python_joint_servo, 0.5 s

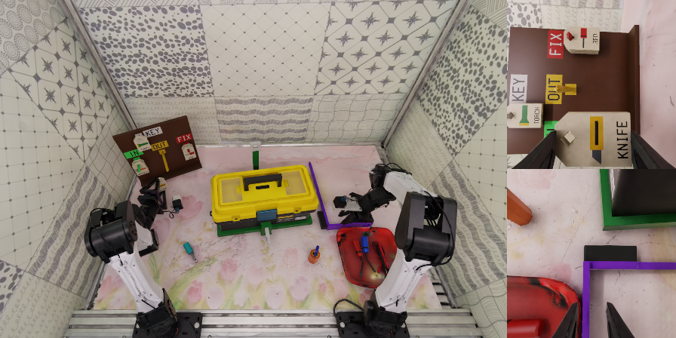R joints -11 111 77 -68 -31 -109, 321 -279 65, -6 54 -84, 100 8 -2, 28. L joints 24 118 33 82 30 90, 441 408 101, 99 -10 -5, -5 -4 -100, 68. Camera -107 29 895, 62 2 -78, 0 -100 -2
right.servo_j([-0.198, 1.933, 1.352, -1.178, -0.538, -1.910])
right.gripper.move(0.028)
left.servo_j([0.416, 2.061, 0.583, 1.423, 0.520, 1.575])
left.gripper.move(0.068)

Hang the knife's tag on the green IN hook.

left.servo_j([0.581, 2.081, 0.707, 1.371, 0.729, 1.581])
left.gripper.move(0.027)
